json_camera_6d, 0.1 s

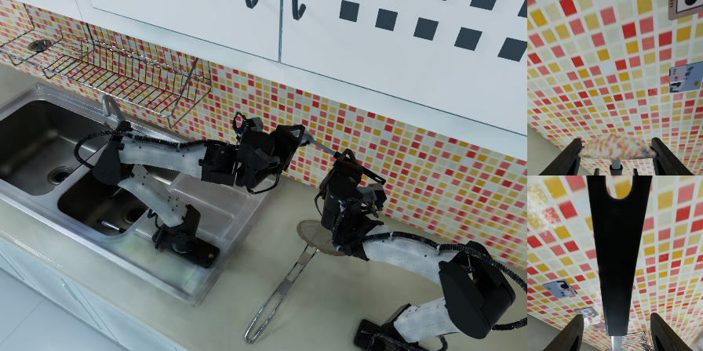R 196 -35 983, 23 -73 64, -26 59 76, 59. L 80 -93 988, 61 -51 60, 26 -59 -77, 63. Camera 994, 0 -67 -74
{"right": {"position": [0.196, -0.035, 0.983], "rotation": [0.937, 0.345, 0.056, -0.264, 0.591, 0.762], "gripper": 0.059}, "left": {"position": [0.080, -0.093, 0.988], "rotation": [-0.745, -0.627, 0.228, 0.260, -0.588, -0.766], "gripper": 0.063}}

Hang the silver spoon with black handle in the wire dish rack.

{"right": {"position": [0.197, -0.040, 0.974], "rotation": [0.927, 0.364, 0.089, -0.294, 0.559, 0.776], "gripper": 0.060}, "left": {"position": [0.079, -0.094, 0.989], "rotation": [-0.750, -0.620, 0.232, 0.254, -0.593, -0.764], "gripper": 0.022}}
